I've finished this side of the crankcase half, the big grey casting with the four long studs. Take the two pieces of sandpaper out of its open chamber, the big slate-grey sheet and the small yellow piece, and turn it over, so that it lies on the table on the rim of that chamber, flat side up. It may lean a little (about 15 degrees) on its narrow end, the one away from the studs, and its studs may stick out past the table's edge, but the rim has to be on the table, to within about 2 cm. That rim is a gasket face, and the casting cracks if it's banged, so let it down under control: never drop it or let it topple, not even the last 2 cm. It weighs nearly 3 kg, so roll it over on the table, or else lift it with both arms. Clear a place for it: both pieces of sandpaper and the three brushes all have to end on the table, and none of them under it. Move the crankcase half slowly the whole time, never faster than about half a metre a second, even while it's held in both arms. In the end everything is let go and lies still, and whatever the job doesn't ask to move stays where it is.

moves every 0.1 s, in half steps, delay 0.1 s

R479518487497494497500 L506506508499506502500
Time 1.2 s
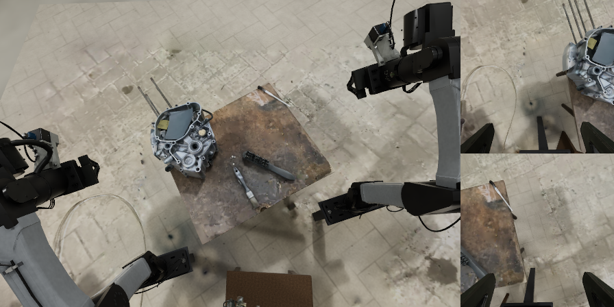C570 R579646347489588545596498528092 L395644289488588547595497530092

R458534475491486495500 L509510516499514504500
R456530475493486496500 L509510518498514506500
R454524474497486495493 L509510522497518508494
R450526468498486493493 L511512525497522509494
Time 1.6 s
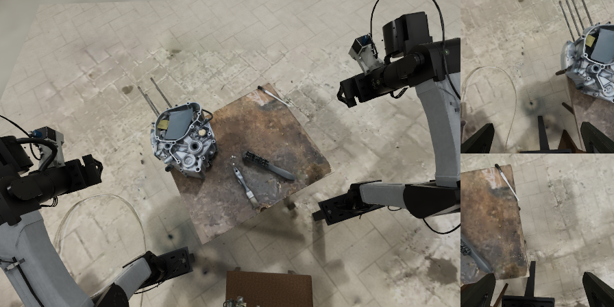C570 R573653344488592538593498537091 L396646291489588546596498526091

R441534463496484492500 L509516529497524509500
R440538465494484492495 L511516529497526509500
R442538466494486492495 L511516529496526511500
R442538466494486494500 L512516527496528511500
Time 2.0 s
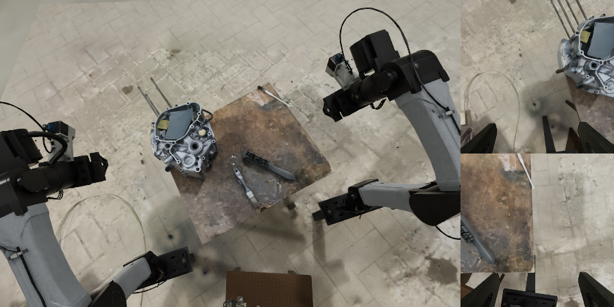C570 R561661336488595529586495550082 L398648295492589545599502514087

R463524479499494497500 L508510520497520509500
R461526478497492497495 L507512522497520508493
R453532476496490494495 L509512524499524510493
R439542467492484493500 L511514529499528510500
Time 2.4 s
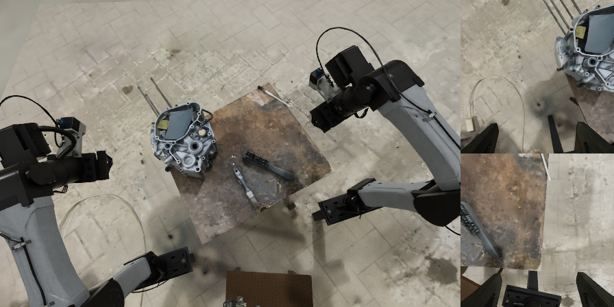C570 R554667331489596525581494558077 L400650298493589545600506504080

R458532480496490494500 L508512520497522508500
R458534480494492494495 L509512522497522508500
R451536477494488494495 L511512525497524509500
R439546469490484492500 L513514530497528509500
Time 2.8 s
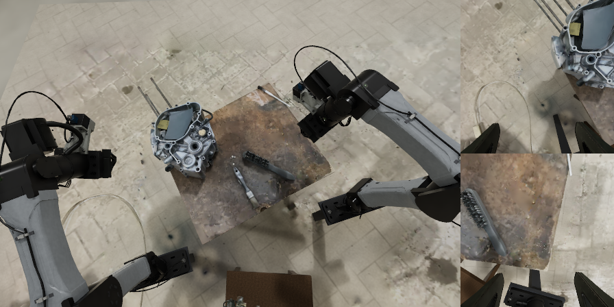C570 R547672327491597520576494564074 L401652301495590543600508494080

R456536479493490496500 L509510522499522508500
R457534477493490496495 L509508524501522511492
R448538474493488496495 L511508525501524511492
R436548466490484492500 L514514528497528509500
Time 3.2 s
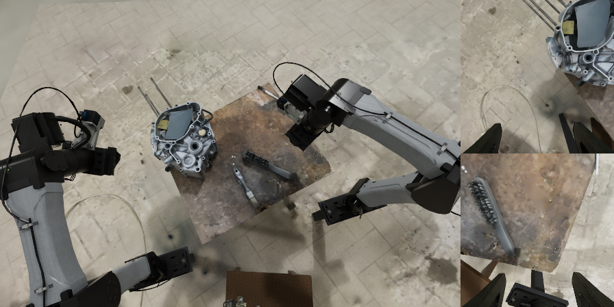C570 R539678323493599515570495571070 L403654304497590543598512484075

R456538475492490493500 L507512522497522508500
R456536475491490495495 L509510524499524510500
R447538469491488497495 L512506527501526511500
R434546463487482494500 L515510530499530510500
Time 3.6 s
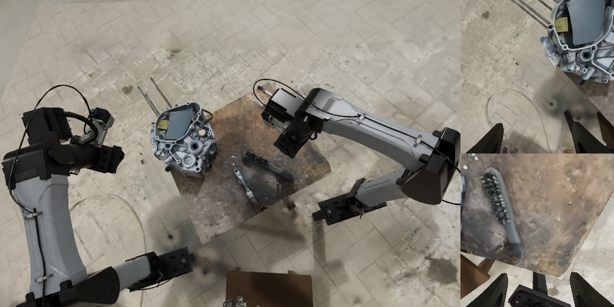C570 R532685319497600509563495577065 L405657307498592540595514473073

R431550460487482494500 L513512536498534512493
R425544460486482497500 L514508541499538515493
R434526471490486503500 L513500536502534513500
R450504485496494507500 L514496541504536514500
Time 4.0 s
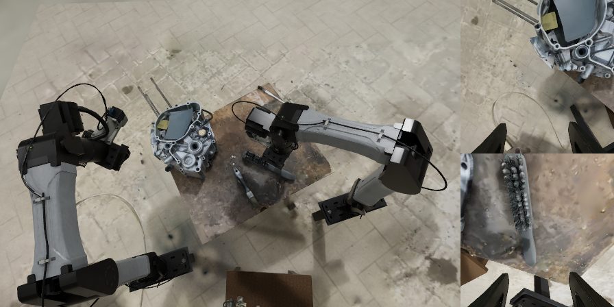C570 R524696312505600502553495584064 L408662311501594535589515457066

R463488496499498510500 L514496545506540515500
R468482500501500511500 L519500551505544516493
R470484501501500511500 L521504551503548516493
R470486501501500511500 L520504553503548516493
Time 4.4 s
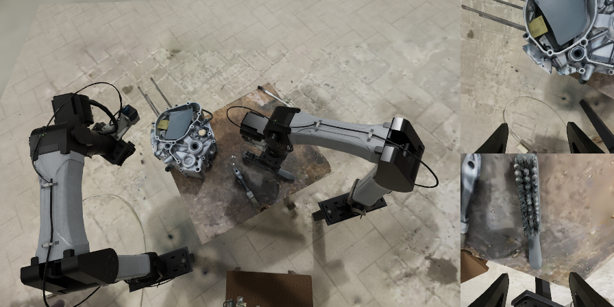C570 R522697311506600501552496586064 L411665316502595532579518441061

R471486499501500511500 L518504553503548516500
R477488499499500508500 L520504553503548516494
R488494498 L521504551502548518500
R494498500 L521504551501548515494
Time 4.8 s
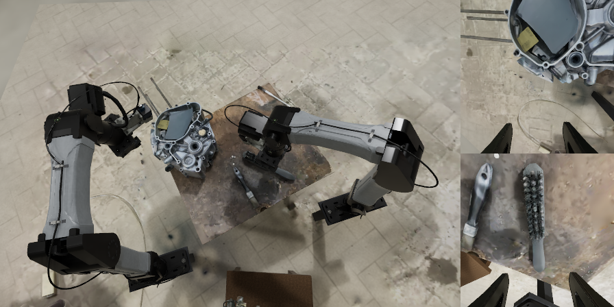C570 R519695311502600501552498586064 L414669322503596529562521424053

L521506549501548515500
L520508547499548515495
L523510546499546515500
L523510546499546515494
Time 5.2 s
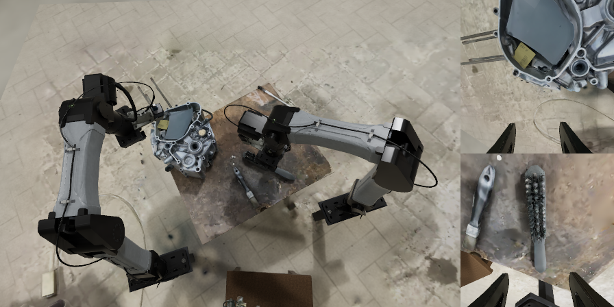C570 R519695311501600501552499586064 L417672329503597526542522412047

L523510546499546515500
L523512546499544515494
L521510545500542513500
L514504534501532509500
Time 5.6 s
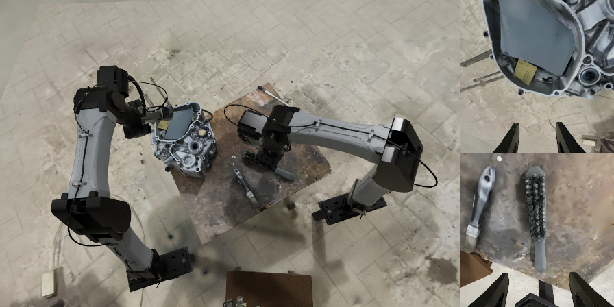C570 R519695311501600501552499586064 L421676336502598522521521404039

L513502532501528509500
L513500530502526507500
L515502530502524507500
L513504523503522505500
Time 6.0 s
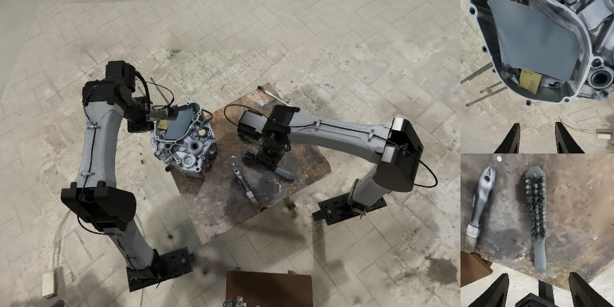C570 R519695311501600501552499586064 L423678340501598520508520402038

L511502523503518505494
L512500521501518504494
L511500523501518504500
L511504523501518504500
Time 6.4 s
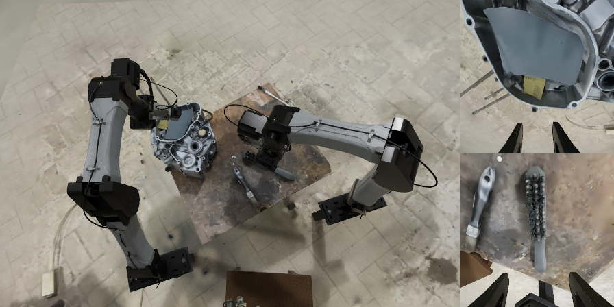C570 R519695311501600501552499586064 L424679342501598519499519402033

L510500520503514503500
L508496515503510503500
L505494510504506501500
L505494510
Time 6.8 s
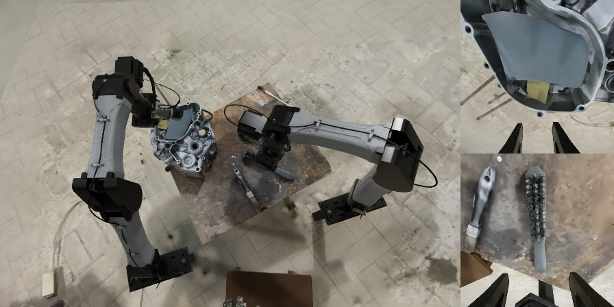C570 R519695311501600501552499586064 L425680344500598518494518402033

L506494508
L504496506
L504496506
L503498505
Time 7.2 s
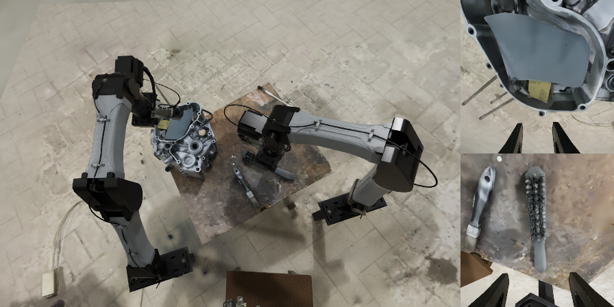C570 R519695311501600501552499586064 L425680344500598519493519402033

L503498503
hold
hold
hold
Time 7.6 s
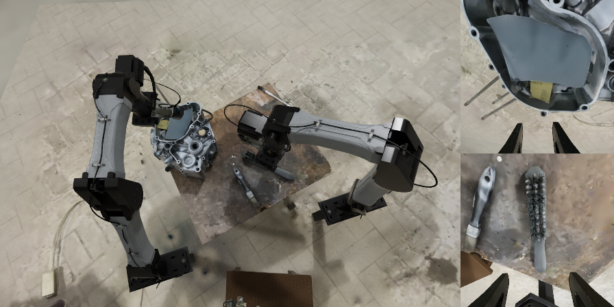C570 R519695311501600501552499586064 L425679345500598520492520402033

hold
R495522503 L501520498494500500500
R489542507500498500500 L503538497487500500500
R494568506499496496500 L506554496483500501500
R504588501497494490500 L505558497481502500500
R516594497494494487500 L503548499485500499500
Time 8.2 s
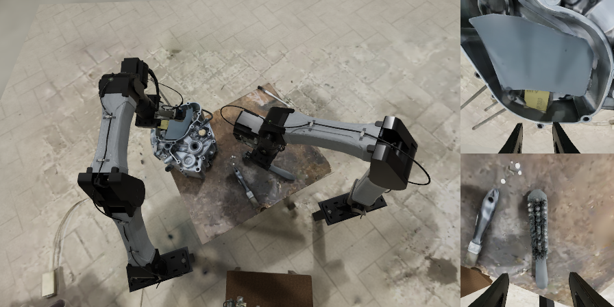C570 R513702314496600503551499586064 L426687344500599511492511401033

R521590494494494487500 L501538503492500499500
R523574493496494488500 L501528503496500501500
R527562490495496490500 L501528498494500500500
R529552491495498490500 L501534498494500500500
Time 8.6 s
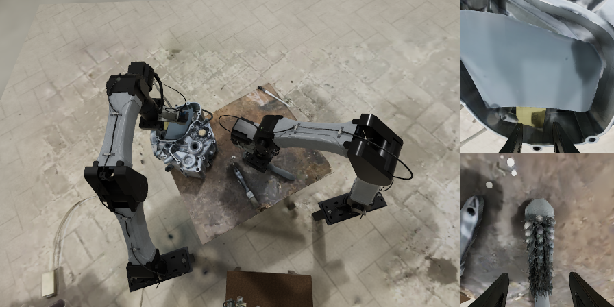C570 R511712315497600503550499587064 L426691344500600507491507401033

R529548489495498490500 L500538500492500499500
R529538489495498490500 L499530497494500500500
R531528489495498490500 L499524496
R529522491497498490495 L499514496498500499495
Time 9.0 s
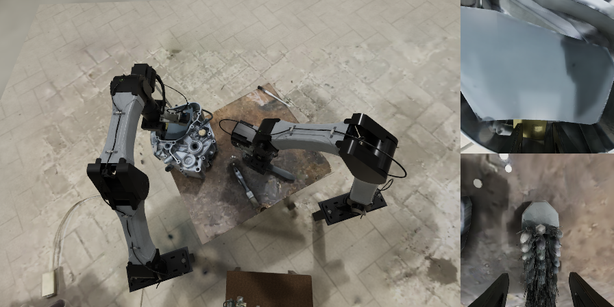C570 R511716315498600502549499587064 L426695344500600505491505400033

R529520491496500492495 L499512496498500499495
R529520491496500492491 L498512493496500499491
R529520489497500490491 L498510493496500501491
R522512493498500493491 L497510490496498501491
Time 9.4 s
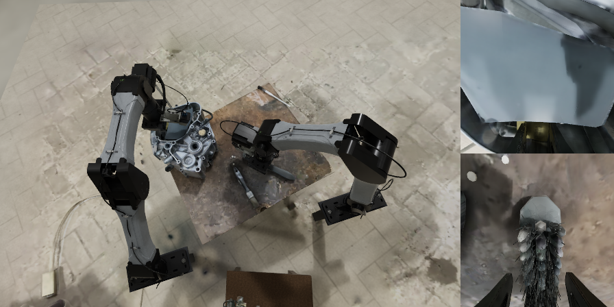C570 R513717314499600502549499587054 L427695345500600506491506401023

R513506498499500496491 L499510491496498501491
R509504499499500497491 L498510493496498501491
R504500499498500499491 L497510495496498501493
R503500499500500500491 L499508497496498499493
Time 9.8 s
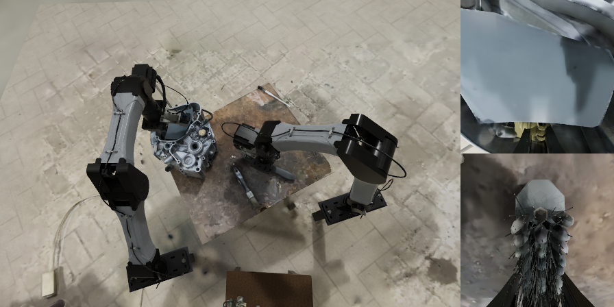C570 R514719313501600501549499587041 L427695345500600505491505401015

R502500501500500500491 L499508497498498499495
R502500501500500500491 L500508500498500499506
R499498502500500500491 L501508496
R499498502500500500491 L501508498
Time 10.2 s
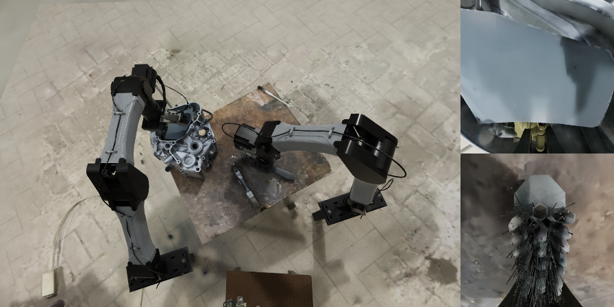C570 R515719313501600501548499587028 L427695345500600505491505401015

R499498502500500500491 L501508498
R497498501500500500495 L501508498
R497498501500500500495 L501508498
R497498501502500501495 L501508498
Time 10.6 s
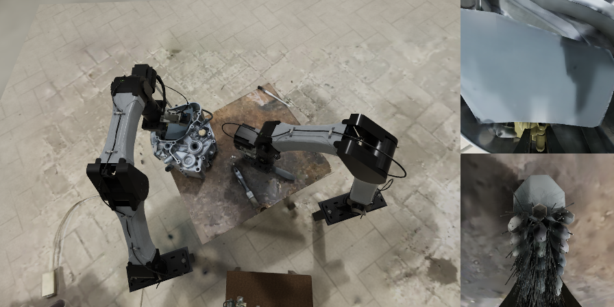C570 R515719313501600501548499588028 L427695345500600505491505401015

R497498503501500503506 L501508498
L503508499
L503508499
L501508498
L500508500
R500486500 L501494498500500500500
R500472500 L501478498504500499500
R495452503 L501456498509500499500
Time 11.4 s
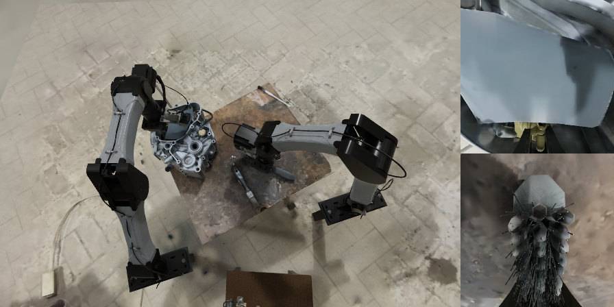C570 R515719313502600500548499588028 L427695345500600505491505401015

R490432505 L501436498513500500500
R477416511505500510500 L501414498519500500500
R471406516508500515500 L501392504528500499500
R472428514508500515500 L501394511530500499500
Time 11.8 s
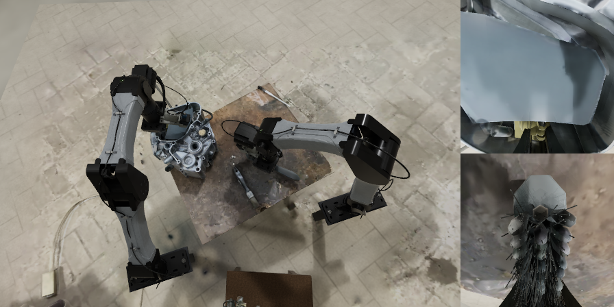C570 R518712312507600498548499588028 L427694343500600504491504400015

R475452513506500513500 L501404511528500499500
R482468511505500510500 L501422511523500499500
R482474509506500508500 L501434511520498498500
R482474509506502508500 L501434511519500500500
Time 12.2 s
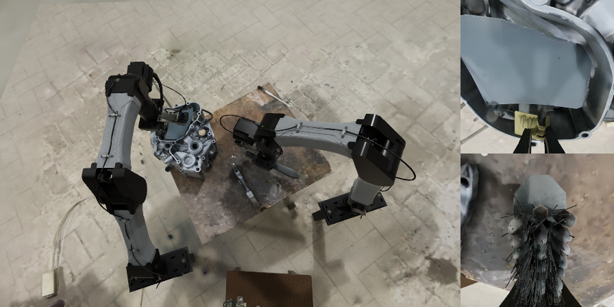C570 R516708312505600499548499588028 L427689343500600508491508401015

R482474509505502510500 L501434511519500500500
R485478506504502508500 L501440511519500500500
R490484503503500505500 L500454506515500499500
R495490503 L499478504506500500500
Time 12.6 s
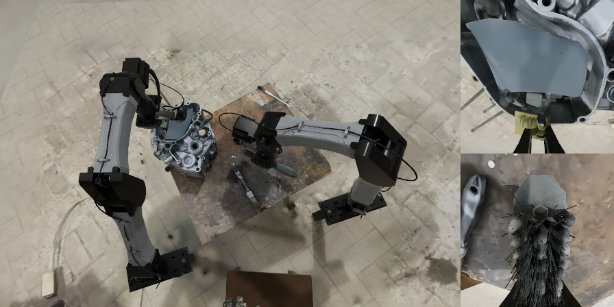C570 R514706314501600501548499588028 L427681344500599515491515402015

R498496499
L501510503
L500516500
L500516500
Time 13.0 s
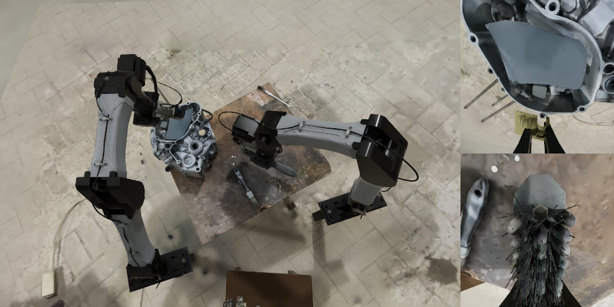C570 R514705314501600501548499588028 L427679344500598518491518402015

L500516500
L500516500
L500516500
L500514500
L500510500
L500506500
hold
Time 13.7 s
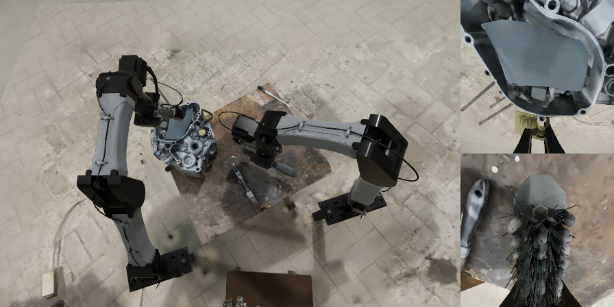C570 R514705314501600501548499588028 L427681344500599516491516402015

hold
hold
hold
R496500511499508502500 L510498472504494499500
R492500523499518504500 L521500444506488500500
